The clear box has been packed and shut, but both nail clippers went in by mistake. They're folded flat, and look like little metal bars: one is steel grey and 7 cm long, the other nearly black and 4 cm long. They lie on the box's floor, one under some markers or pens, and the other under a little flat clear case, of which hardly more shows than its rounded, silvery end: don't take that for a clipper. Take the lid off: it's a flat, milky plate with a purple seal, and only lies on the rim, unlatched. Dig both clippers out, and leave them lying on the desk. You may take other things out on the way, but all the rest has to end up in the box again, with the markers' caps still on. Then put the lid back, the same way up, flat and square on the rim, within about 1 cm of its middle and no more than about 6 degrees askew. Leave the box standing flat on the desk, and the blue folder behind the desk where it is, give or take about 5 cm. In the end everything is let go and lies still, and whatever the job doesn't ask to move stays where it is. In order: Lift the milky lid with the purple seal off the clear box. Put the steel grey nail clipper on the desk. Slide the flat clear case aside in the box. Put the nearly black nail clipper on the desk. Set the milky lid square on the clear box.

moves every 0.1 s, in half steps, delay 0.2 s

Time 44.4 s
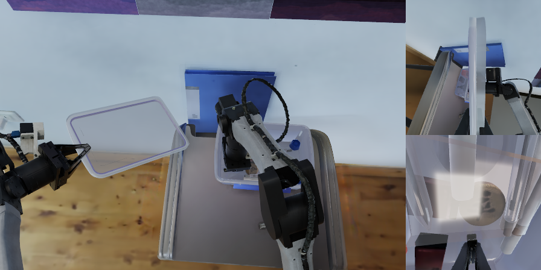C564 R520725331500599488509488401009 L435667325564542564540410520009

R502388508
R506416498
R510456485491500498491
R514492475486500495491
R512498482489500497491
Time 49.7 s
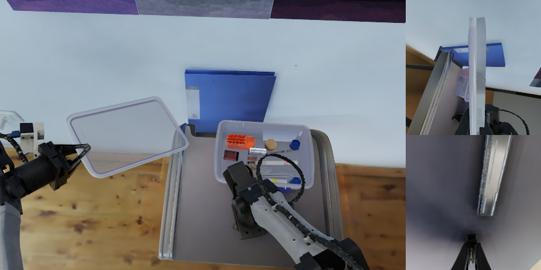C564 R525727292498600499519500402009 L435667325564542564540410520009

hold
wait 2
R500496500500500500531 L524510506498506494492
R500496500500500500531 L547518512499514490492
R500476500500500500522 L569528519500520485492
R500454500 L585534523501526479492
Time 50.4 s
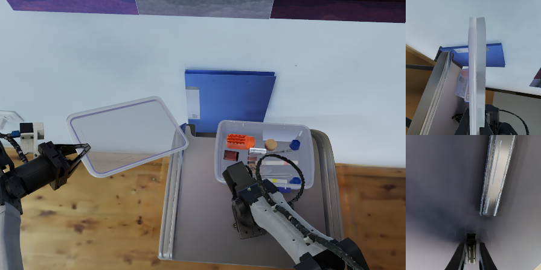C564 R525727292499600500518500402039 L437668326565542564539410519009

R500438500 L582534526502524477492
R503428503 L580530528504524476492
R510428499 L581526530506524478492
R515430496 L583520529508526477492
R528436495497494497500 L584522529508526477492
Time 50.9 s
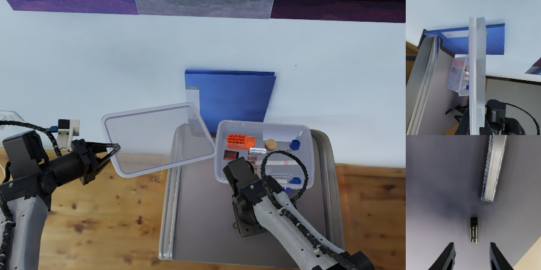C564 R525718293498600502518502402039 L453676329578535552532406515009

R538442496498488494500 L584522529508526477492
R544448494498482492500 L584520527506526478492
R557450497499474490500 L584518527508526477492
R566450501503468489500 L583518525508528477492
R575452500503466489500 L583518523508526477492
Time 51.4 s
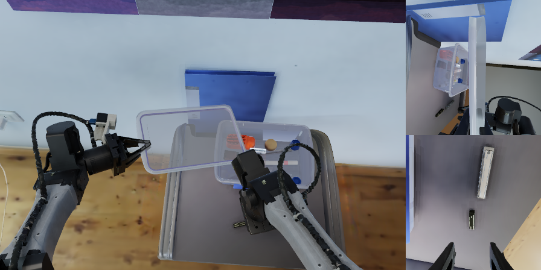C564 R531708292500600502523502403039 L470682334589523538521403510009

R579450501505462488500 L580518520508526477492
R582448505505460486500 L579514518510526477492
R585448506505458486500 L577514518510526477492
R559460505503464489500 L555502512510520483492
R559460505503464489500 L549496512513516486492
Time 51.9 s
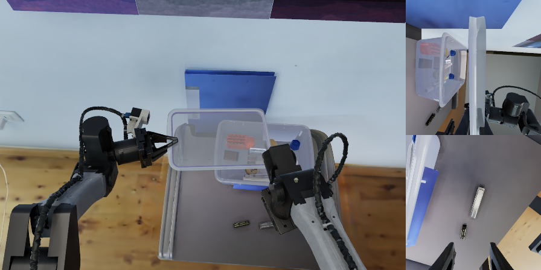C564 R547700293506600506538503408039 L485690338597511523509401508009

R566458505503462489500 L547488514515514488492
R579448508506460490500 L555500518515514488492
R560456509506468490500 L546508510510510491492
R558456507506464490500 L543516505507506494492
R560458507506462490500 L539516506509502494492
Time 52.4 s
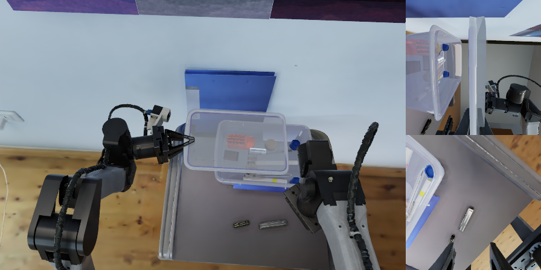C564 R561693293511599509552502415039 L495694340599503512502400505009

R569454510506462490500 L542522509509500495492
R559458511508468492500 L538524508505498497492
R532468512507472494500 L530526511505494497492
R513480509505480497500 L525524514508494498492
R505484509503486497500 L523528517506492498492
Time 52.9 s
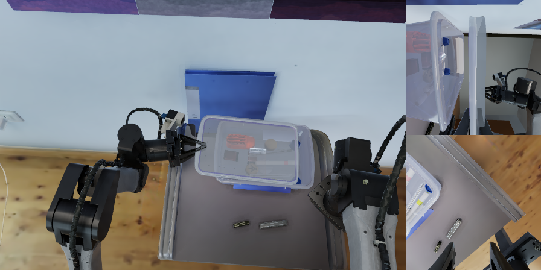C564 R571688294513598512565501424039 L501698338600501507501400504009

R503484512506492498500 L518522514504492499492
R503484512506494498500 L514518513506492498492
R505484511506496498500 L510516514506494498492
R503486510506496498500 L510520514506494498492
R502492506 L509522512506494498492
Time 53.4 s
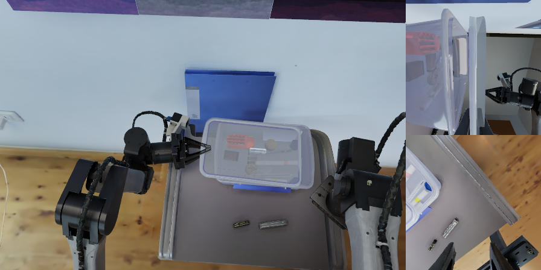C564 R572687294514598513569500428039 L503702339600501507501400503009

R501496504 L509522510506494498492
L509520510506494498492
L509514510506494498492
L509508512506494498492
L509502512506494498492
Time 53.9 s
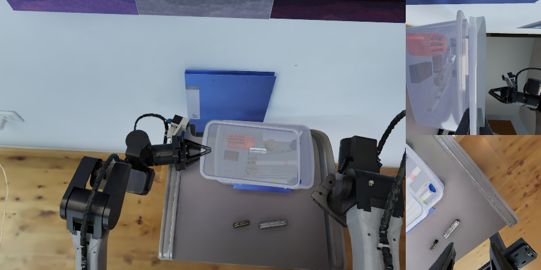C564 R572686295514598515570501429039 L503706339600501507501400503009

L509502512504494499492
L507504511504494499492
L509504510504494499492
L506504509502494499492
L504504507
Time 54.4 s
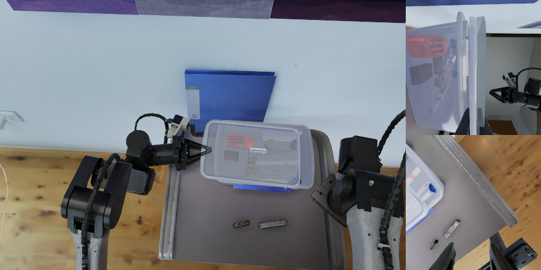C564 R572686295514598515570501429039 L504706339600501508500400502009

L501500504
L499500502
hold
hold
hold
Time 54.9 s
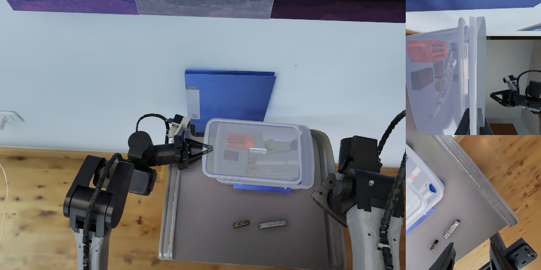C564 R572686295514598515570501429039 L504706340599500510500400501009

L499502498500500500530
L498502499500500500530
L498502499499500498521
L498504499
L474504511
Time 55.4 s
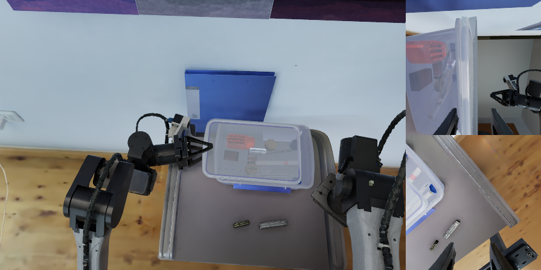C564 R572686295514598515570501429039 L504706340599500510500400499038

L450502522
L432500539495498503500
L420502551491494506500
L445506534489496507500
L473508509536502511500
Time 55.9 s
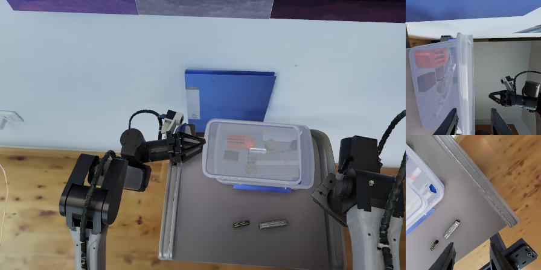C564 R572686295514598515570501429039 L496705346599500514500400500038

L494504493583506517500
L500496492624506522500
L500494494643506523500
L500492494654506525500
L500490494658506526500
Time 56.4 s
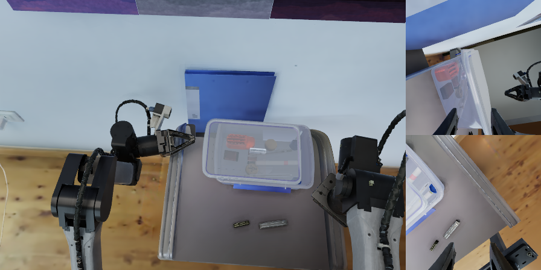C564 R572686295514598515570501429039 L492708349599503516509410458038

L501490496660506525500
L501488496662506525500
L515490494619506518500
L531494492575504511500
L544494492541504506500
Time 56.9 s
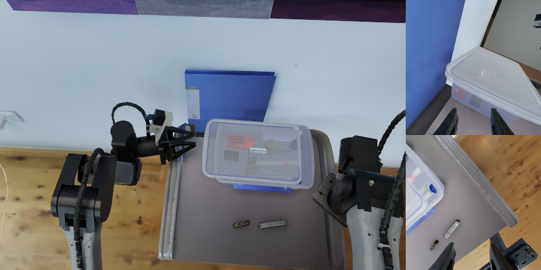C564 R572686295514598515570501429039 L492708349599503516516479404038

L550494495522502504500
L549496497511500503500
L546500500
L535500501
L526502503
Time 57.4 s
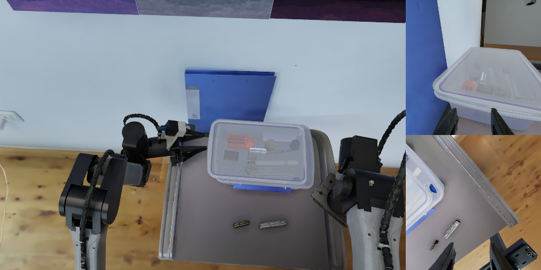C564 R572686295514598515570501429039 L501707346599503513513497401038

L516504504
L509504504
L507506502
L506506500
L479500493
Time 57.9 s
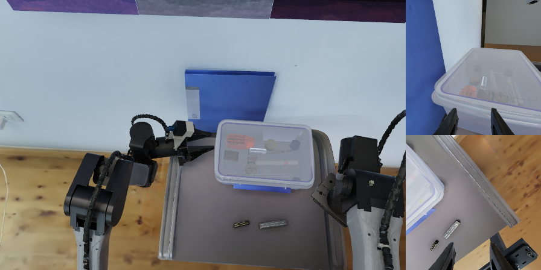C564 R572686295514598515570501429039 L505706347599503514514498401038

L451494488
L430476478496494507500
L414452472495486512500
L410416464498480517500
L410400458500478523500
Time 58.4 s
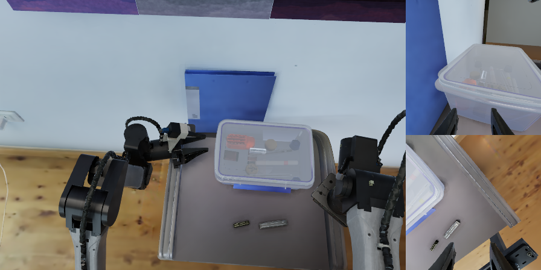C564 R572686295514598515570501429039 L496706345598506519519494402038

L437440467495484518500
L465490476489492513500
L489534482481498507500
L495542483481500505500
L496530485486500504500
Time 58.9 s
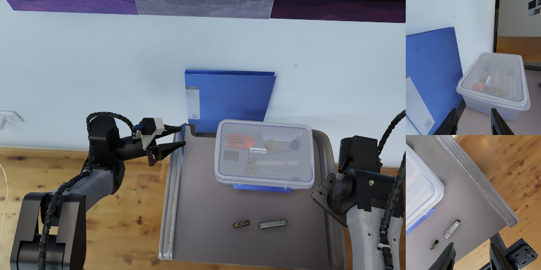C564 R572686295514598515570501429039 L486690342595512528528503404038

L496526486488500503500
L497518490490500501500
L497508495
hold
hold
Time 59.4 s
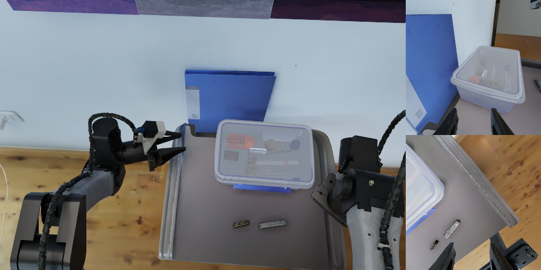C564 R572686295514598515570501429039 L486694340595515527528497404038

hold
hold
hold
hold
hold
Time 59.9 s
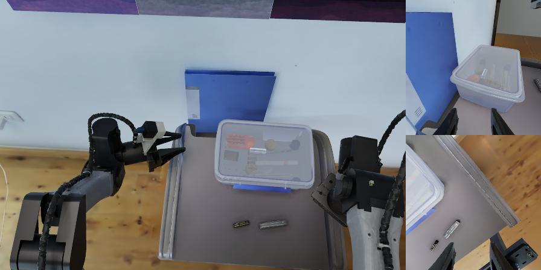C564 R572686295514598515570501429039 L485694340595515527528497404038

hold
hold
hold
hold
hold
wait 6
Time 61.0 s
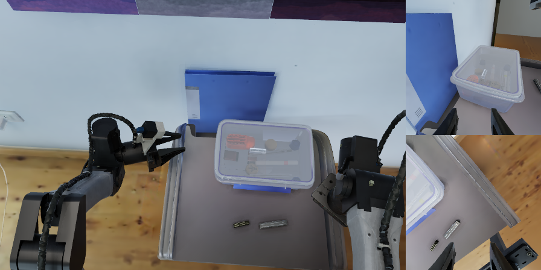C564 R572686295514598515570501429039 L485694340595515527528497404038

done
